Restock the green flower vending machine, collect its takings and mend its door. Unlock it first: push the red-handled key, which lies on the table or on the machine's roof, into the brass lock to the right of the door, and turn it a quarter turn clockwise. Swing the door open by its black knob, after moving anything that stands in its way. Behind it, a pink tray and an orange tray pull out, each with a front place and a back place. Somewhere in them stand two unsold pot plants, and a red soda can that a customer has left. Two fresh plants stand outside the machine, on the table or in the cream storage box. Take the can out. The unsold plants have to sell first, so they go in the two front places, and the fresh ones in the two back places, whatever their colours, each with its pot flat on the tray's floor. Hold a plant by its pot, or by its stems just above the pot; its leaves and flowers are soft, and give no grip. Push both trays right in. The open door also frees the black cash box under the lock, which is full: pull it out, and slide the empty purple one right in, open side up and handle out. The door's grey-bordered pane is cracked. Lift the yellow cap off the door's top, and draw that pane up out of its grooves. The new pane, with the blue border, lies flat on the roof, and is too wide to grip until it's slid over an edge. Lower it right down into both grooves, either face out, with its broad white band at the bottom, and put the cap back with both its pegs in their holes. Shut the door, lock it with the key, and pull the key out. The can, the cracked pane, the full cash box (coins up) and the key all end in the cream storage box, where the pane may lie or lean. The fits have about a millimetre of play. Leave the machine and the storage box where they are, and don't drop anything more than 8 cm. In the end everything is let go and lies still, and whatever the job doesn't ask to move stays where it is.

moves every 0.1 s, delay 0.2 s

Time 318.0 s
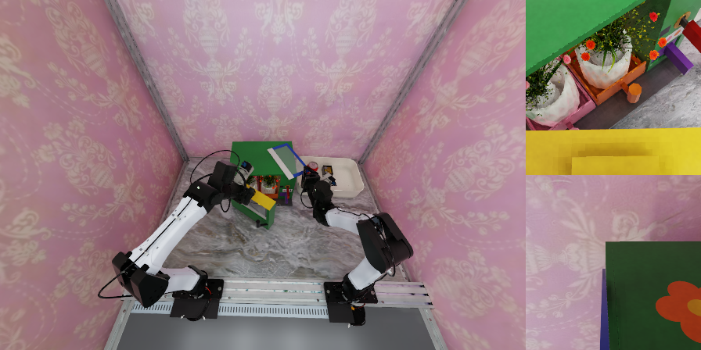C552 R551666392486505599500600495040 L484655357543570557581498441078

R499494501 L508525509
R500494501 L508524508
R502495489 L506518505
R504495476 L503514501
R506496463501500499500 L502509499
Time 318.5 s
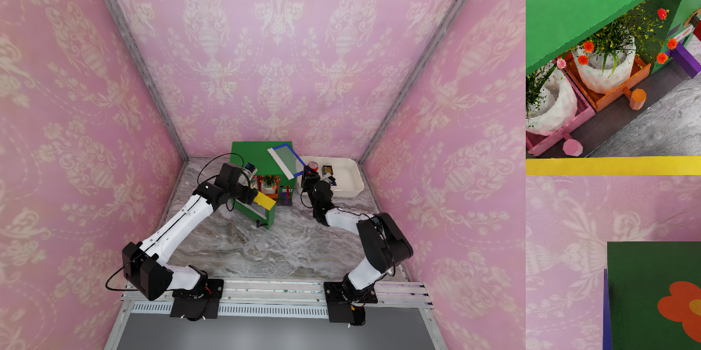C552 R551665392486504599500600496040 L487663361543570557581498441078

R506494457502499498500 L501509497
R504492462502496491500 L500510496498500501460
R503493467501493485500 L500511496498500501460
R500495475499490479500 L500509496498500501478
R496500478497487476500 L498508496498500502489
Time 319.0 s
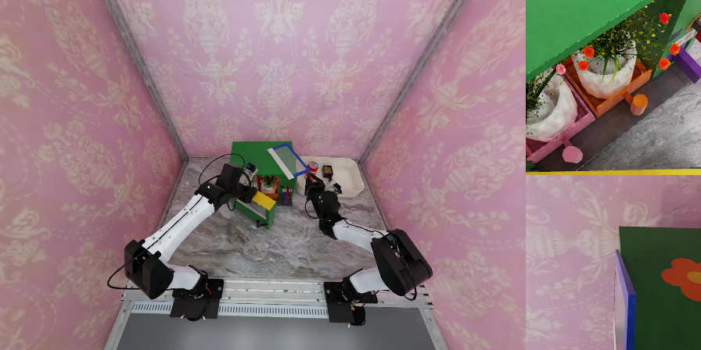C552 R552662378484501599503600500040 L488663362544569557581498441055

R494507482496486473500 L497508497498500502489
R494512485494486472500 L497508497498500502489
R493512486494485472500 L497508497498500502490
R492508485495485472500 L498508497498500502490
R492501485497484473500 L498508497497500502490
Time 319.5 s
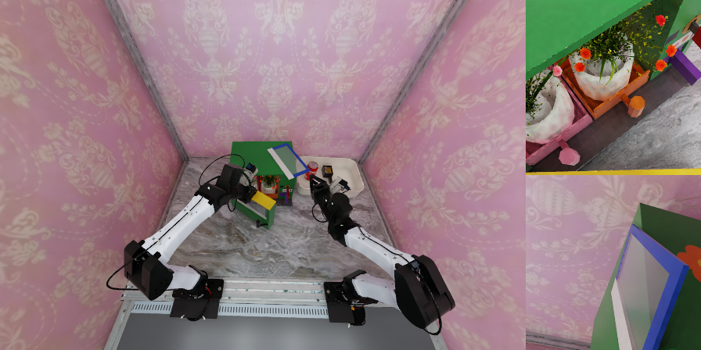C552 R552656370472505596529596504040 L488663362544568558581497441049

R492498485497484474500 L498508497497500502490
R493499485497485474500 L498508497497500503490
R493500484496485474500 L498508497497500503490
R494502483496485473500 L498508497497500502490
R495502483496485473500 L497508497497500502490
